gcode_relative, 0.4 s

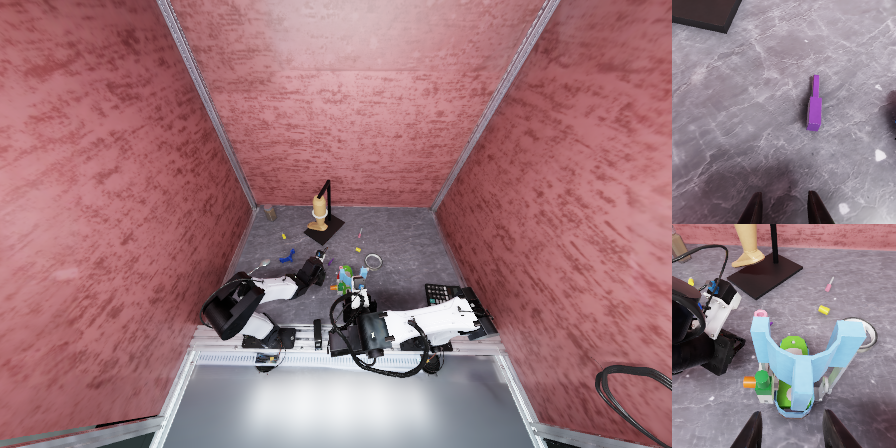R 104 -14 233, 86 12 -49, 13 -99 -1, 36. L 281 126 36, 64 -26 -72, -37 -93 0, 27. Camera -130 52 873, 64 0 -77, 1 -100 1

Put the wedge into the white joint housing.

T1 G91 G1 X-3.1 Y0.4 Z-13.0 A0.4 B1.7 C-1.2 S36.2
T2 G91 G1 X3.6 Y-7.7 Z-4.2 A-0.2 B-1.1 C-2.9 S28.0
